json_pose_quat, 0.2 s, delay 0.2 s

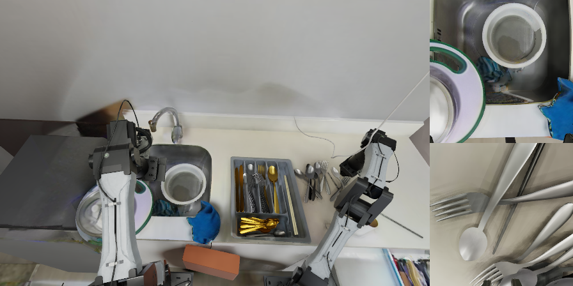R 423 -498 95, 12 -4 -99, -56 82 -10, 16. L 274 277 293, 43 -1 -90, 0 -100 1, 92. Camera -69 72 877, 63 0 -78, 3 -100 3
{"right": {"position": [0.423, -0.498, 0.095], "rotation": [0.051, -0.294, 0.954, -0.035], "gripper": 0.016}, "left": {"position": [0.274, 0.277, 0.293], "rotation": [0.005, 0.975, 0.000, 0.220], "gripper": 0.092}}

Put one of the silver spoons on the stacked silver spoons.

{"right": {"position": [0.419, -0.509, 0.077], "rotation": [0.044, -0.247, 0.967, -0.037], "gripper": 0.015}, "left": {"rotation": [0.005, 0.975, 0.000, 0.221]}}
